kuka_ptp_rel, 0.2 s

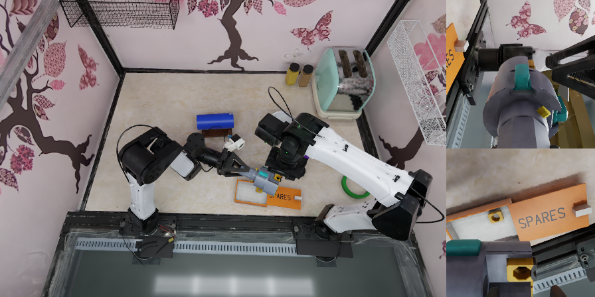R joints 51 80 76 -87 0 73, 141 -138 189, -2 -1 -100, -40 -91 2, 34. L joints -38 112 31 84 75 -93, 165 -30 143, -39 -92 0, 0 0 100, 34. Camera -130 20 875, 46 3 -89, 3 -100 -2

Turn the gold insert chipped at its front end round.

R: PTP_REL {A1 0.10, A2 -0.12, A3 0.04, A4 -0.07, A5 0.01, A6 0.06}
R: GRIP(34.4)
L: GRIP(0.0)
